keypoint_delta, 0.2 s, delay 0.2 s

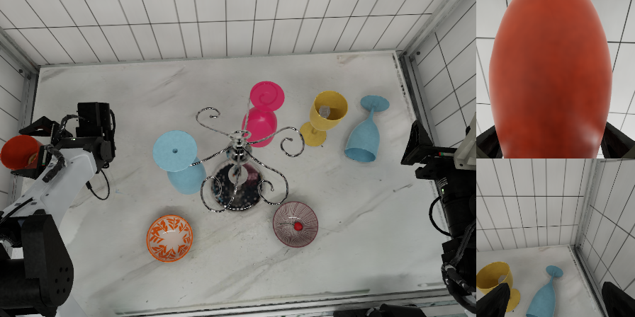R 379 492 225, 10 19 98, 99 -5 -10, 92. L -455 632 224, -100 5 -3, 3 2 -100, 89. Camera 802, 2 95 32, 100 -2 0

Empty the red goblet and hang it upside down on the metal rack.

R500500500500500500500500500 L494510504501502517500506478
